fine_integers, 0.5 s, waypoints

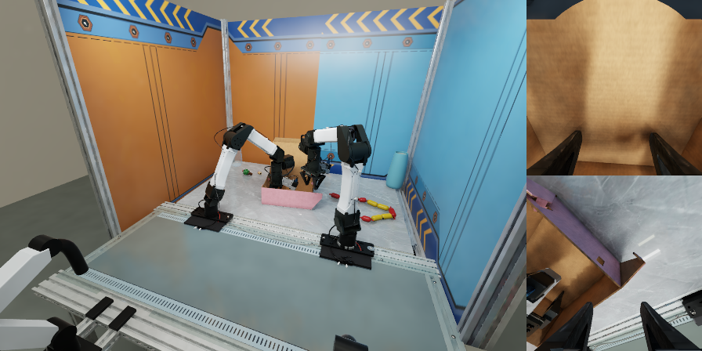R 230 -118 135, 6 0 -100, -56 -83 -3, 56. L 291 74 16, 2 -4 -100, -99 -16 -1, 80. Camera -828 -270 634, 86 33 -39, 36 -93 0
23014,-11781,13494,-29876,9145,-936,5614,29050,7352,1636,23804,-20263,616,7994

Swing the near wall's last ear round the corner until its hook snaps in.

22998,-11805,9466,-30180,9227,-463,5650,28587,7406,-1327,23981,-20284,96,8021
